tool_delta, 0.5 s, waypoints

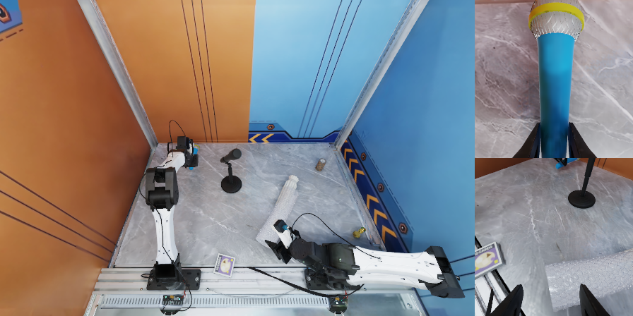R 134 757 252, -59 55 59, 70 -1 71, 60. L -259 865 702, 2 85 52, 100 0 -4, 26. Camera 909, 0 76 65, 100 0 0

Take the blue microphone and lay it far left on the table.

R500500501500500500501 L480496516502495496474
